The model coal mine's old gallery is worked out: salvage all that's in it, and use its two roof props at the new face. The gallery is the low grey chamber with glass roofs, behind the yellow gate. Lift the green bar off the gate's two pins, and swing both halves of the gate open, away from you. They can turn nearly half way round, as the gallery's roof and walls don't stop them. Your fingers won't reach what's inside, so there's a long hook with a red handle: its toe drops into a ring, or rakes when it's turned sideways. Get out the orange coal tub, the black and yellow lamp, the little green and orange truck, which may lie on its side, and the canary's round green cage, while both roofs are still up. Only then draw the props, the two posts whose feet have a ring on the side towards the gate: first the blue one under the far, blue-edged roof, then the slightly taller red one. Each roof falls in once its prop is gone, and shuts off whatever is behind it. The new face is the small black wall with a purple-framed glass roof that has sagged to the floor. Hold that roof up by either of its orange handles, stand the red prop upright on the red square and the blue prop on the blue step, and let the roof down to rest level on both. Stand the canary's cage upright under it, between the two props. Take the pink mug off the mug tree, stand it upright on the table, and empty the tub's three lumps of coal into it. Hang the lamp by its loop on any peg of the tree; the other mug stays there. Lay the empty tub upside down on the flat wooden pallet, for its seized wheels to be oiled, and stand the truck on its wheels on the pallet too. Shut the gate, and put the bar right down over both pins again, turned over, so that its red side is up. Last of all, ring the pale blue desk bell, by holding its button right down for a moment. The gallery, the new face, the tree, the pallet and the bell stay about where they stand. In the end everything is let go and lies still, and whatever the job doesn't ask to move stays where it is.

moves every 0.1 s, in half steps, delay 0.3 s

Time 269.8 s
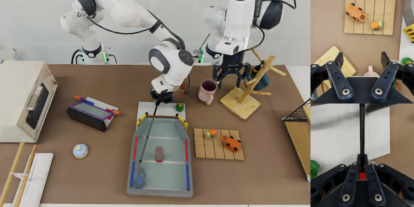C555 R507708393471595507408470524009e441607464 L582658383507596472400507502073e617581513

L474510518510508512500
L474510516510506510500
L476510516508506510500
L478510514508506510500
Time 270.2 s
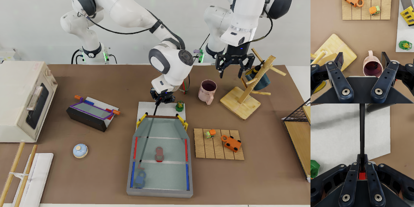C555 R507708393471595507408470524009e441607464 L583654388504598479400505505073e620581516

L478510514508506510500
L478510514508506510500
L478510514508506510500
L478510514508506510500
L478510514508506510500
L482508512508504508500
L490506508504502506500
L496502504
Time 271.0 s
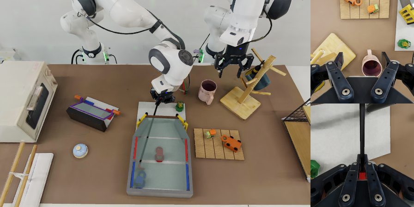C555 R507708393471595507408470524009e441607464 L581654389502598480400503507073e620581515

hold
hold
R498498496
R496498490
